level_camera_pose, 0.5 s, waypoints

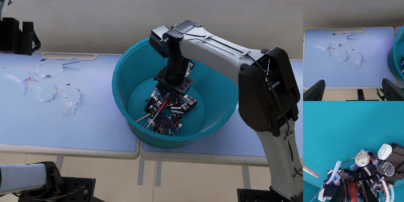R 32 673 367, -15 97 -19, 82 1 -57, 28. L -324 412 374, 3 87 49, 100 1 -7, 92. Camera 719, -3 88 47, 100 3 0
R508668342485597481582501443028 L419603343503587549600501493092

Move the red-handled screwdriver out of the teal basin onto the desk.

R508668342486597481583501444000
